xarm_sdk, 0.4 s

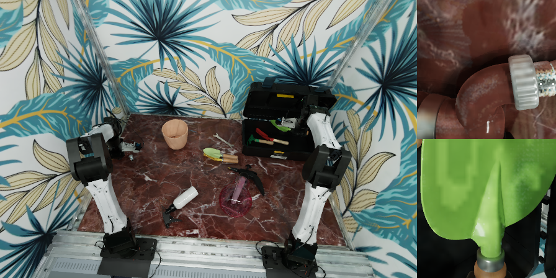R 553 -420 140, 44 -19 -88, 85 -23 48, 20. L 404 493 18, 10 20 -97, -94 -31 -16, 28. Camera -101 20 817, 64 1 -77, 6 -100 3
right.set_servo_cartesian([553.1, -419.7, 139.6, 151.3, 3.4, 72.7])
right.set_gripper_position(181)
left.set_servo_cartesian([403.8, 492.9, 18.0, -170.6, 8.9, -70.0])
left.set_gripper_position(247)

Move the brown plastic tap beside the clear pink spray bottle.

right.set_servo_cartesian([568.6, -465.4, 121.9, 151.1, 2.4, 77.2])
right.set_gripper_position(0)
left.set_gripper_position(0)
